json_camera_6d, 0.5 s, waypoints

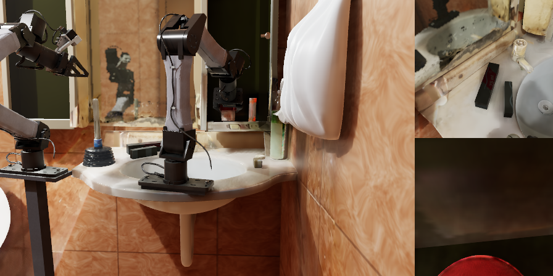R 78 -108 1356, 6 49 87, 100 2 -8, 60. L -416 -212 1184, 66 30 69, 68 16 -72, 59. Camera 331, 0 -98 -20
{"right": {"position": [0.078, -0.108, 1.356], "rotation": [0.061, -0.870, 0.489, 0.996, 0.023, -0.083], "gripper": 0.060}, "left": {"position": [-0.416, -0.212, 1.184], "rotation": [0.323, -0.941, 0.097, 0.676, 0.158, -0.720], "gripper": 0.059}}

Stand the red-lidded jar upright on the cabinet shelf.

{"right": {"position": [0.083, -0.105, 1.370], "rotation": [0.053, -0.898, 0.436, 0.995, 0.012, -0.096], "gripper": 0.050}, "left": {"position": [-0.416, -0.212, 1.184], "rotation": [0.322, -0.942, 0.097, 0.676, 0.157, -0.720], "gripper": 0.060}}
